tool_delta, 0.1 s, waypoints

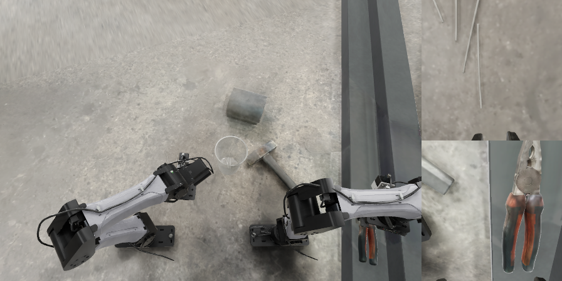R 472 758 138, 5 100 -1, 97 -5 -25, 64. L -92 861 265, -4 96 26, 100 6 -8, 19. Camera 952, 1 88 47, 100 -1 0

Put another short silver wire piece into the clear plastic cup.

R499500500500499500501 L504495504495516494501
